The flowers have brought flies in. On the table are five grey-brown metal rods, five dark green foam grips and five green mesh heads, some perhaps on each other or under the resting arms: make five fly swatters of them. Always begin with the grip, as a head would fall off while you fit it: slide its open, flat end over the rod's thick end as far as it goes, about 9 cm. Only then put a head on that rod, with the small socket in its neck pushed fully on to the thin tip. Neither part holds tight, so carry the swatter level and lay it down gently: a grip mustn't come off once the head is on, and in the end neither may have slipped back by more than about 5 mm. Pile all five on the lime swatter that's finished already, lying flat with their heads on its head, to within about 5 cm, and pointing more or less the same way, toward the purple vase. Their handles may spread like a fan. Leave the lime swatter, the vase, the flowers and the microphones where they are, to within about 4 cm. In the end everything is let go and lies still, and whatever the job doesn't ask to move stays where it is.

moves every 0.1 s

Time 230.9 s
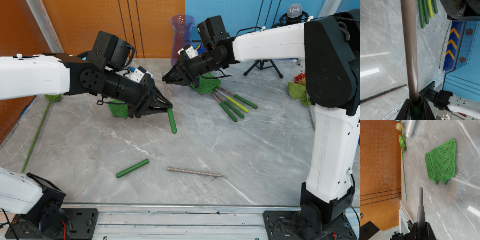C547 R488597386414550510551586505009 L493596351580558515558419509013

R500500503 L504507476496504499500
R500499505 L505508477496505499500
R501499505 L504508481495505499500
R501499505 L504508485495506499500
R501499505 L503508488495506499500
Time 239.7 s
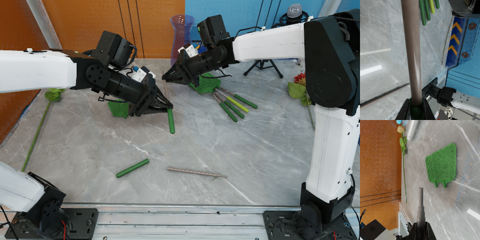C547 R488597387414550512551586507009 L493597353580559509559419505013

R500501498 L500497503
R500501498 L500497503
R500501498 L500497503
R500501498 L500497503
R500501498 L500497502
R500501498 L500497502
R500501498 L500497502
R500501498 L500497502
R500501498 L500497502
R500501498 L500497502
R500501498 L500498502
R500501498 L500498502
R500501498 L500498502
R500501498 L500498502
R500501498 L500498502
L501500501505502500500
R500501498 L501502500508504501500
L501503499513509502500
L500503499518512503500
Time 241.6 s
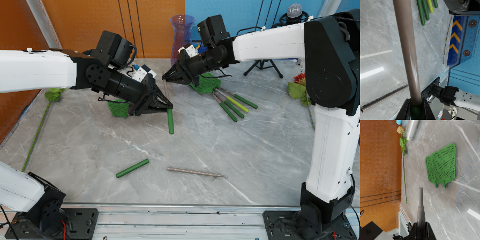C547 R488597387414550512551586506009 L493597353580559510560420498013

L500504498519513503500
L500504498519512503500
L500504498514509502500
L500505496508506501500
L500505496505504501500
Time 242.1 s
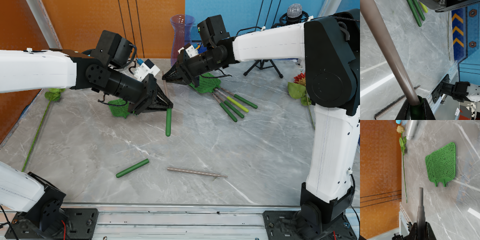C547 R488597387414550512551586505009 L493597354580559511560423480013

L500505495503503500500
L500505495502503500500
L500505495502502500500
L500504495
L499504495
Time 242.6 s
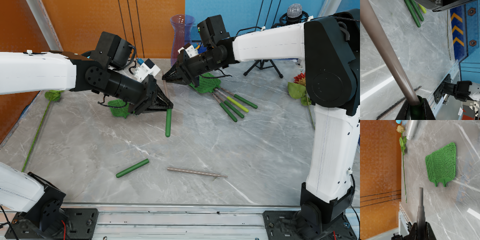C547 R488597387414550512551586506009 L493597354581558512559423476013

L499504496
L500503496
L500503496
L500503496
L500503496
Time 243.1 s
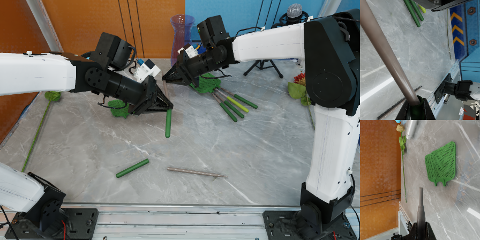C547 R487597386414550511551586506009 L493598353581558512559423475013

L499503497
L499502497
R500499502 L499502498
R500499502 L499502498
R500499502 L499502498
R500499502 L499502498
L499502498
R500499502 L499502498
R500499502 L499502498
R500499501 L499502498
R500499502 L499502498
R500499502 L499502498
R500499502 L500500499
R500499502 L502499499
R500499502 L503497499
R500499502 L503496499497499500500
R500499502 L504495500494497499500
R500499502 L504495500491495499500
R500499502 L504495501488493498500
